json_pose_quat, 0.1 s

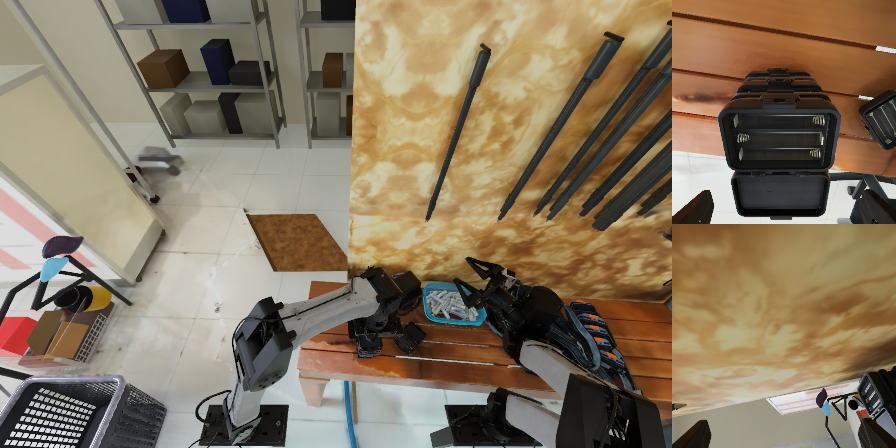R 325 -279 204, 83 56 -6, -15 12 -98, 87. L 189 -17 124, 2 0 -100, 7 -100 0, 87. Camera -79 67 854, 67 1 -74, 0 -100 -2
{"right": {"position": [0.325, -0.279, 0.204], "rotation": [0.633, -0.607, 0.400, -0.265], "gripper": 0.087}, "left": {"position": [0.189, -0.017, 0.124], "rotation": [0.000, -0.999, -0.037, -0.010], "gripper": 0.087}}

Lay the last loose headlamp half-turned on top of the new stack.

{"right": {"rotation": [0.633, -0.607, 0.401, -0.265]}, "left": {"position": [0.187, -0.017, 0.149], "rotation": [0.003, -0.999, -0.033, -0.007]}}
